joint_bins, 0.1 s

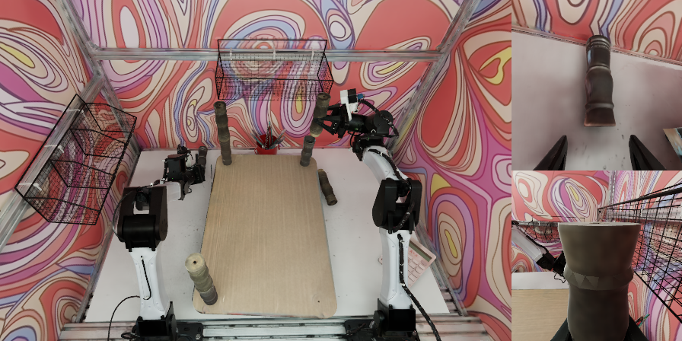R joints -2 143 126 57 -81 37, 562 -155 340, 15 98 10, 99 -16 4, 35. L joints 1 125 77 12 9 -12, 572 286 52, 79 -15 -60, 2 -96 26, 55. Camera -112 61 894, 63 -2 -78, -2 -100 1

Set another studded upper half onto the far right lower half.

128 129 129 130 128 129 82 128 128 128 128 128 128 157
